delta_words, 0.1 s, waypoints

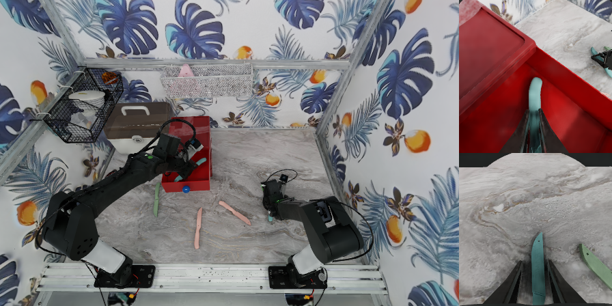R 215 859 436, 26 76 60, 91 1 -41, 39. L -142 694 493, 47 74 48, 71 1 -70, 16. Camera 872, 0 78 63, 100 0 0

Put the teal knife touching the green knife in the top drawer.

R down 2 near 1 tipnear 1 close 1 L left 3 down 9 near 4 tipnear 1 close 16
